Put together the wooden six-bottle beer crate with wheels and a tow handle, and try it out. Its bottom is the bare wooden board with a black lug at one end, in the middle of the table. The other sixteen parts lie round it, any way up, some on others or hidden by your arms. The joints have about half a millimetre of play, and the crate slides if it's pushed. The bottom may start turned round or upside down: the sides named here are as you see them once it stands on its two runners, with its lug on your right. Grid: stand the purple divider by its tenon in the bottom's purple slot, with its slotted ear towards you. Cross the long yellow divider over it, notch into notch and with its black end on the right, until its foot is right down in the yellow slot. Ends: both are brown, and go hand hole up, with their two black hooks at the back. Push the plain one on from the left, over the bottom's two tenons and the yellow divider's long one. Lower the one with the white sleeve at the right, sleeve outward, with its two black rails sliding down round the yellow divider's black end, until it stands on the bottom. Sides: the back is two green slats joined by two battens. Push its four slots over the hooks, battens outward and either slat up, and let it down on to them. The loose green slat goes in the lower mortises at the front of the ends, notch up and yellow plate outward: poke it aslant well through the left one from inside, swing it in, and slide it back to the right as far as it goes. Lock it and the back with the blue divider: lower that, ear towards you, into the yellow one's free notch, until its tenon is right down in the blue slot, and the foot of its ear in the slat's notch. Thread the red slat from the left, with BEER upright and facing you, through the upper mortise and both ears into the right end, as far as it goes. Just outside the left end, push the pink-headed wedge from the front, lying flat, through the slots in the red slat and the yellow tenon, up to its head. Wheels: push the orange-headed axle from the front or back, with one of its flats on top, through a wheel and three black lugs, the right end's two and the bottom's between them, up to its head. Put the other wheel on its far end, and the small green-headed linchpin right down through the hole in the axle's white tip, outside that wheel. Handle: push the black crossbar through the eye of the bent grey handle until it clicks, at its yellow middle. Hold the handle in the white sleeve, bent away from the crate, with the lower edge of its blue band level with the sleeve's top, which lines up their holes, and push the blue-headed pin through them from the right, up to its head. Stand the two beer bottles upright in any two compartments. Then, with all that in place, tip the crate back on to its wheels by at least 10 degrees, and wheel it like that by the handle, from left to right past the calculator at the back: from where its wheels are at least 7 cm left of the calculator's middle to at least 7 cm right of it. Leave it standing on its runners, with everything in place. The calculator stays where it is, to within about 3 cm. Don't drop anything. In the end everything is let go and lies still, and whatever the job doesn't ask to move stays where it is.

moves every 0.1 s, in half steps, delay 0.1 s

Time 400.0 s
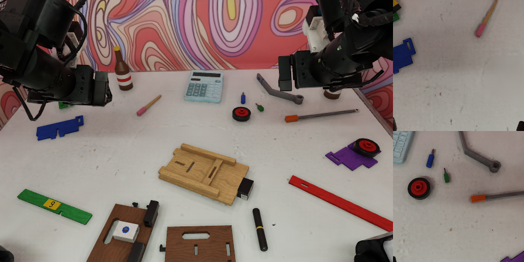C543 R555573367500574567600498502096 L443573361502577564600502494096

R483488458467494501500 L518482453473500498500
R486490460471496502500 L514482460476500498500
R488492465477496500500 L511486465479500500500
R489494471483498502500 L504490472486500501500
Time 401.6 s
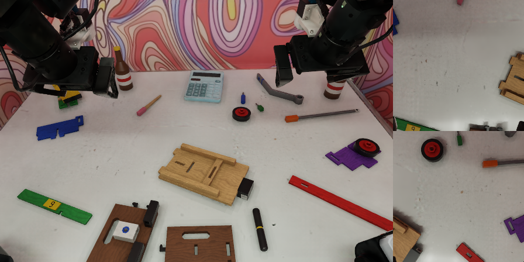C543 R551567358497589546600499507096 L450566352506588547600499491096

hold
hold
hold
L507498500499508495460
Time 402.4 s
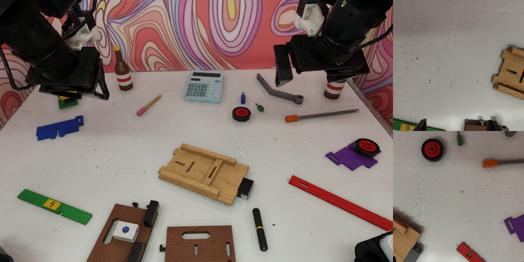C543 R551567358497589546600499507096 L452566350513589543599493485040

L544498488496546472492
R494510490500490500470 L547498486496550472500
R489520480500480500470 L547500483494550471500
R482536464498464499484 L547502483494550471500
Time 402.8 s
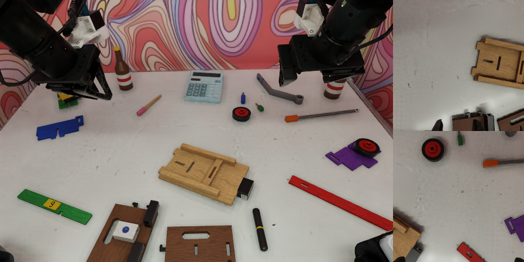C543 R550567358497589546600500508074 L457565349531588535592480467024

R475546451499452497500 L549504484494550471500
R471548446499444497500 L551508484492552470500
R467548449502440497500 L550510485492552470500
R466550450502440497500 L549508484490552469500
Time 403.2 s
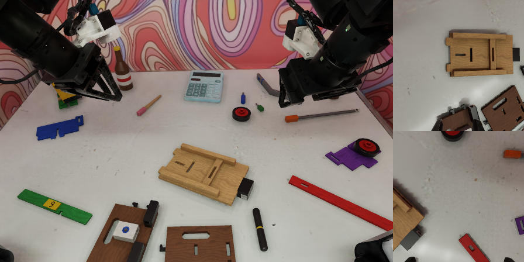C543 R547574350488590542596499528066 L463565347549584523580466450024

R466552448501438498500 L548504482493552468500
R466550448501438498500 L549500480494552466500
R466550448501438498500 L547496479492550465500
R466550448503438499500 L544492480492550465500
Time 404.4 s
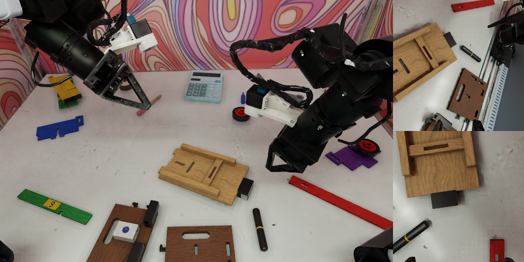C543 R537592332469592524559499581065 L477567343574565482532442425024

R492520477499480502500 L513492489496516484500
R491520476499480502500 L513494486496516484500
R491522476499480502500 L513494486493516484500
R494520478499484502500 L511494490495512485500
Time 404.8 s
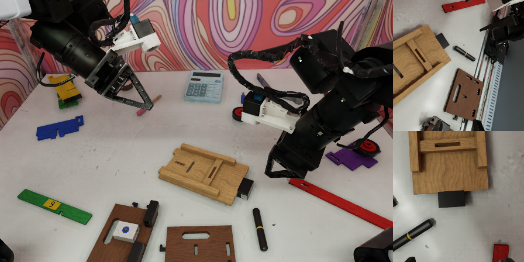C543 R536594330467592522552499585065 L479567342575561477526440424024

R497514485499490502500 L508494491495508488500
R498508487499492502500 L506494490496506491500
R498508487499494502500 L505494491496506491500
R498508487499494502500 L505494491495504493500
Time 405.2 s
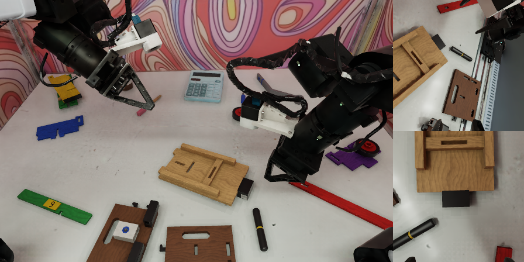C543 R535595330466592521550499587065 L479566342576560475522439424024

R498508487499494502500 L504496493497504494500
R500508488 L502498497
R500506493
R500504496
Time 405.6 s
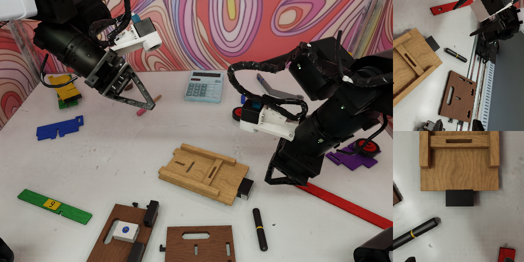C543 R535595328465592520548499588065 L480566341577557472519438424024

hold
hold
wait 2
R494522506
R487542511
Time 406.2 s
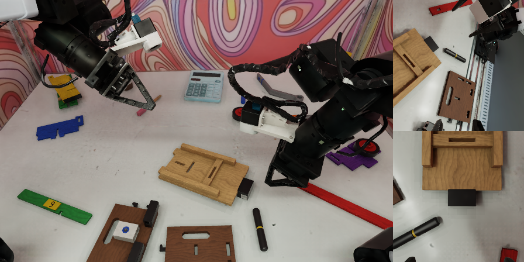C543 R535596328465591520547499588065 L480566341578556472518437424024

R477566516
R472576525
R471568530
R473556535505508503500
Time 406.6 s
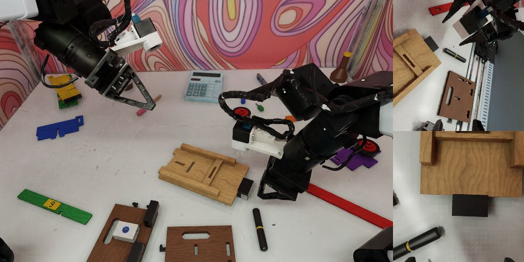C543 R532607327465592516544502590065 L480566341578556472518437424024

R476542537507508504500
R480538535506508501500
R487528527506508501500
R488524521504506500500
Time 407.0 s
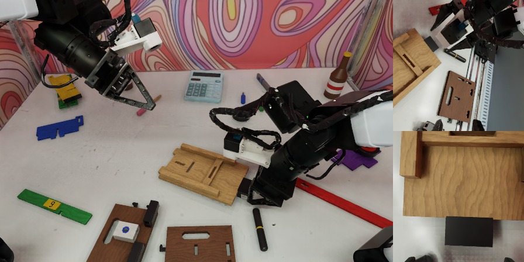C543 R529615330464592516544502590065 L480566341578556472518437424024

R492522518503508499500
R493522517502506497500
R496522514502508497500
R499518513502508497500
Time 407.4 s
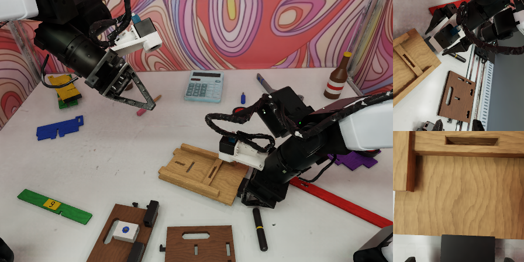C543 R527618332463591517544501590065 L480566341578556472518437424024

R500518512502508497500
R500520512500506496500
R501520510500506496500
R504516509500506496500
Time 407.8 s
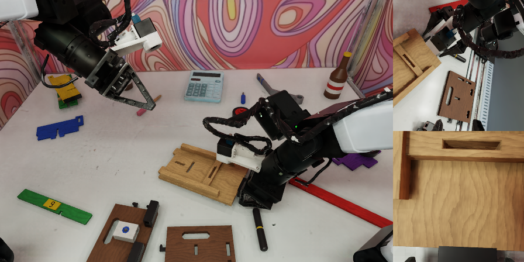C543 R526620332463591518544501590065 L480566341578556472518437424024

R505510507500508496500
R505508507500508496500
R506508506500506496500
R506508506499506495500
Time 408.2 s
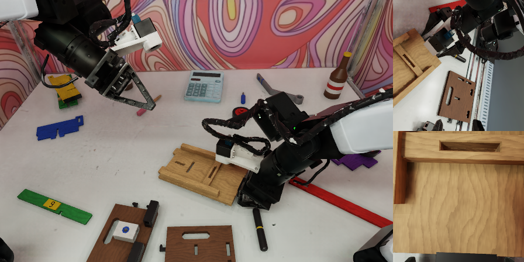C543 R525621333462591519545500589065 L480566341578556472518437424024

R507508504498506496500
R505504503
hold
hold
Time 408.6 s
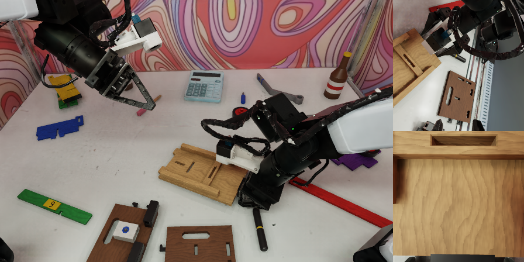C543 R526622333464592518547500588065 L480566341578556472518437424024

R501500503501500498460
R501500503501500498460
R502500501500500500460
R501500498500500500461
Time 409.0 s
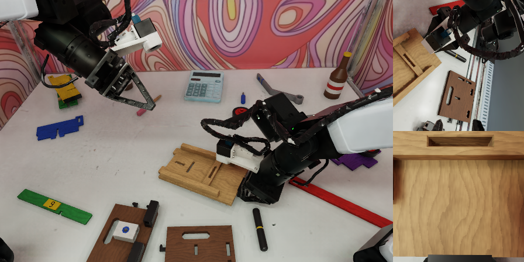C543 R526622334465591519547500588040 L480566341577557472518437424024

R501500498500500500461
R501500498500500500460
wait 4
R500490500
R499478502
R500468500
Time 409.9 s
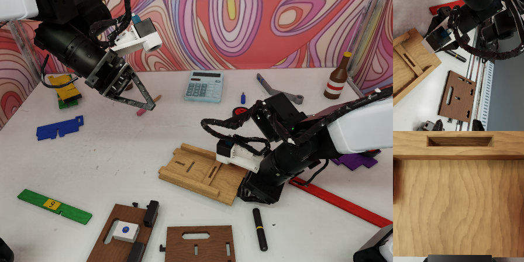C543 R526622334465592519547500588040 L480566341577557472518437424024

R498456503
R499452506
R496446511505500503490
R494446515512498507490
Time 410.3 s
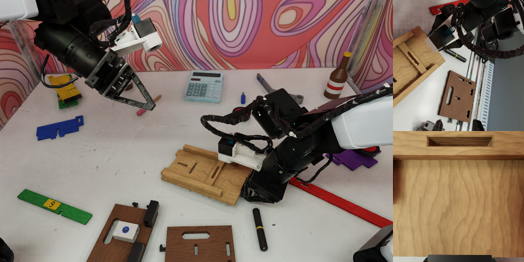C543 R528619332468593516548501588040 L480566341577557472518437424024

R493444519518494508490
R492448521522492510490
R495452525524490510490
R497454526526488511490
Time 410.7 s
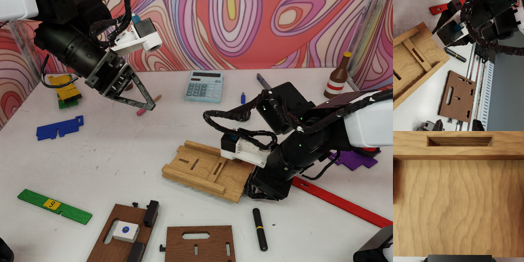C543 R529615332467592520547498588040 L480566341577557472518437424024

R499458525527488509490
R506456522534484508490
R509456521541480510490
R515448525550476510490
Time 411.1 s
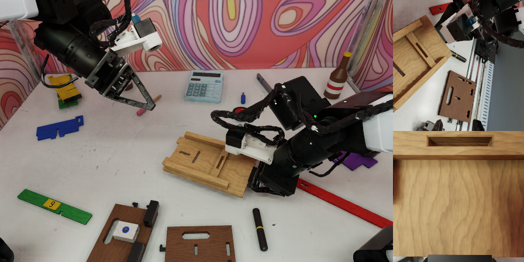C543 R531611333465590527543490589040 L480566341577557472518437424024

R514440531557472510490
R513436533559470509490
R507434532561466510490
R506434529560464512490
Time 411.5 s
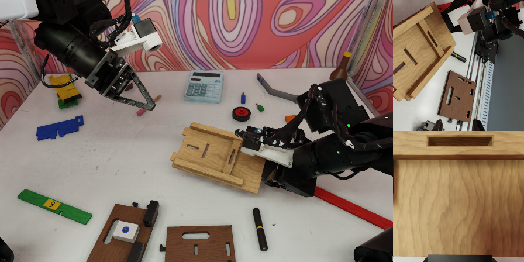C543 R537607335462582543536471588040 L480566341577557472518437424024

R504432528560462512490
R504430525561460510490
R500426523564458509490
R498426520564458509490
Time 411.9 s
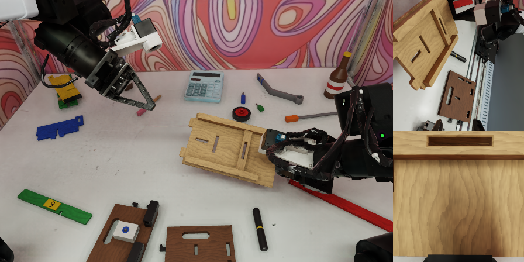C543 R543602338456570556528452583040 L480566341577557472518437424024

R497426517567456509490
R492430514559458509490
R488434512553460508490
R478440506543466506490
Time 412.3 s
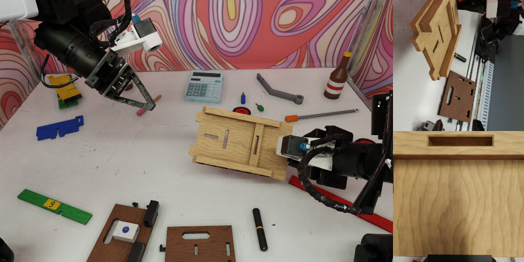C543 R548597340449556565521435573040 L480566341577557472518437424024

R475450504531472506490
R477462500522478506490
R481466501518484506490
R485468503516488505490
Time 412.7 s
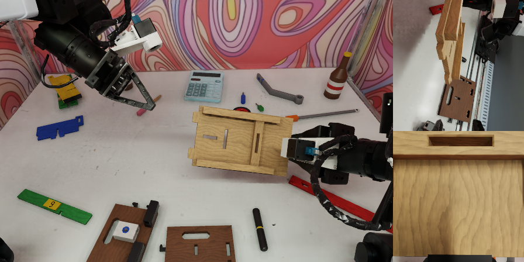C543 R547594340443550566515428568040 L480566341577557472518437424024

R486470504515490506490
R489472503513490505490
R490478501509492505490
R495486501505496503490
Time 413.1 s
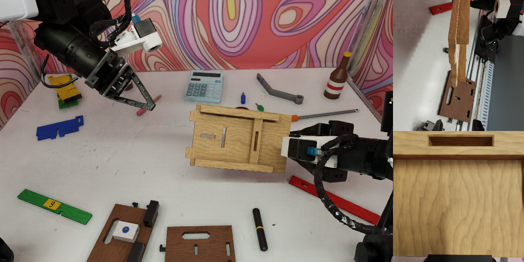C543 R545592341440546566514425565040 L480566341577557472518437424024

R497490501
R499494502
hold
hold
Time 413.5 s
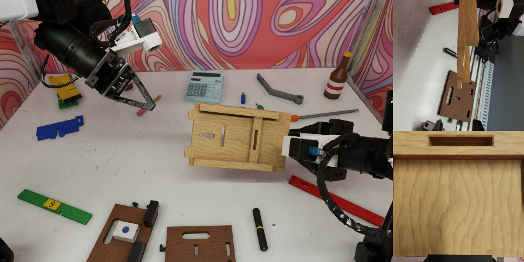C543 R545591341438544566514424563040 L480566341577557472518437424024

hold
L521516491500500500514
L542534483501500498514
L561544475504500498508
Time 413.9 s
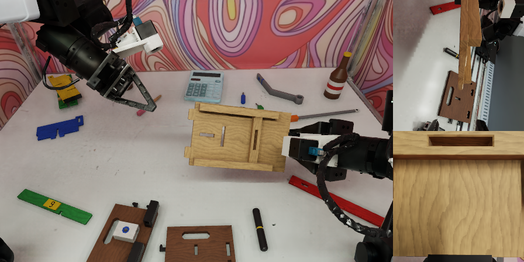C543 R545591341438544566514424563040 L481568340577557471519436425033

L565534480509498496500
L560516493514494492500
L552506502514492492500
L544502507514492492500
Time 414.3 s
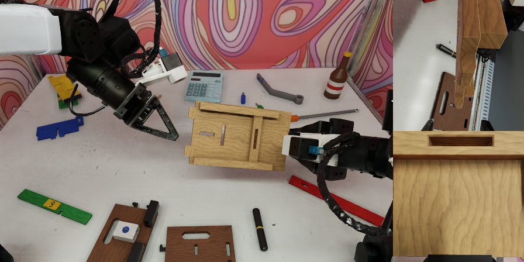C543 R545590341438543566514424563040 L490578334575557467518434427037

L537498508513494494500
L531494506510496494500
L524490507510496494500
L520492505510496494500
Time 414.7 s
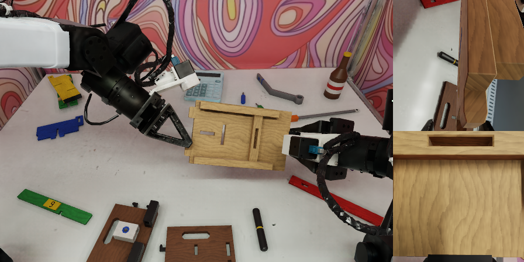C543 R545590341439543566514424563040 L495581333576557470519435426037

L520496502507498495500
L520494502507498495500
L520492502507498495500
L517494503507498495500
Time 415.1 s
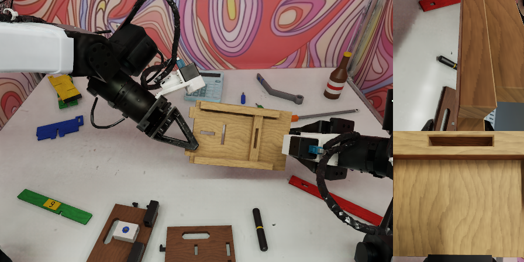C543 R545590341439544566514424563040 L498582333577557470519436426037

L511492504506498497500
L509490505506498497500
L506488506506498497500
L504488505506500497500
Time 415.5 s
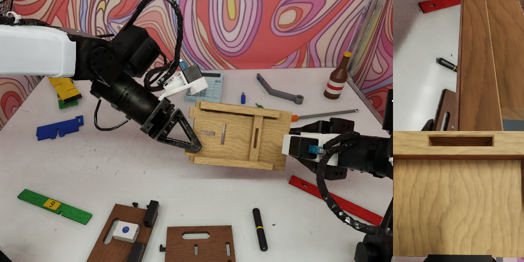C543 R545590341439544566514424563040 L499582333577556471519436426037

L504488505506500497500
L504488505506500497500
L504490505506500497500
L503488502506500497500
L502490501
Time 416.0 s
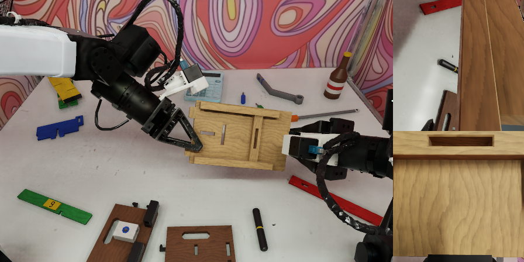C543 R545590341439544566514424563040 L499582333577557472519436425037

L502490501
L500492500
hold
hold
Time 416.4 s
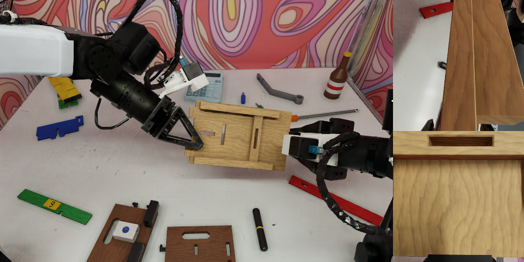C543 R545590341439544566514424563040 L500581333578556473519438424037

hold
hold
L500500500500500500462
L500500500500500500462
L500500500500500500484
